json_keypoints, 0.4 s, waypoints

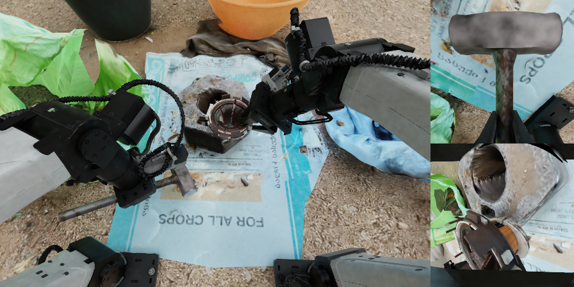R 303 -62 173, 16 61 -77, -17 -76 -63, 20. L 163 155 117, 3 -4 -100, -86 -51 0, 17. Camera 36 -17 556, 48 5 -88, 4 -100 -3
{"right": {"points": [284.0, -135.1, 265.8, 306.7, -46.6, 185.5, 299.8, -76.8, 160.2]}, "left": {"points": [159.4, 160.3, 237.0, 147.0, 146.0, 117.1, 178.6, 164.9, 117.2]}}

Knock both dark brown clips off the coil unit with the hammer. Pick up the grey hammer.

{"right": {"points": [301.2, -120.5, 280.8, 326.5, -35.9, 199.1, 324.3, -50.5, 185.6]}, "left": {"points": [165.1, 153.4, 258.5, 164.5, 143.4, 138.6, 182.2, 152.8, 139.3]}}
